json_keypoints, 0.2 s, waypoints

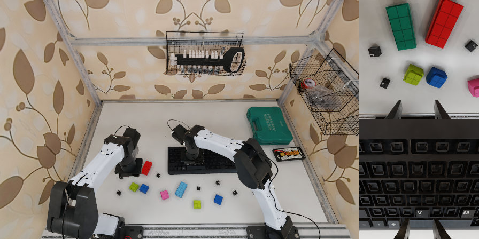R 309 5 37, 4 0 -100, 2 -100 0, 26. L 218 262 103, -2 0 -100, -1 -100 0, 36. Camera -123 52 905, 63 1 -78, 0 -100 -1
{"right": {"points": [304.5, 5.2, 156.7, 308.5, 28.7, 36.8, 309.5, -17.7, 36.8]}, "left": {"points": [220.4, 261.8, 223.4, 218.2, 234.0, 103.3, 218.6, 290.5, 103.5]}}

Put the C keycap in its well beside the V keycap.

{"right": {"points": [304.7, 6.4, 161.0, 310.1, 29.4, 41.1, 311.1, -16.4, 41.1]}, "left": {"points": [220.2, 261.8, 223.6, 218.0, 234.4, 103.5, 218.4, 290.3, 103.7]}}
